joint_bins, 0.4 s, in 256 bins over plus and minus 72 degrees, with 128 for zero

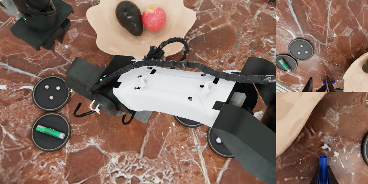R joints 60 123 85 -52 25 90, 255 4 14, 35 -21 -91, -50 -86 1, 14. L joints -20 108 92 -74 0 -75, 329 180 129, -2 0 -100, 82 -57 -1, 23. Camera 4 2 718, 35 1 -94, 1 -100 -1

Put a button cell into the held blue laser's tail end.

133 117 125 143 144 119 18 130 119 92 155 128 124 63
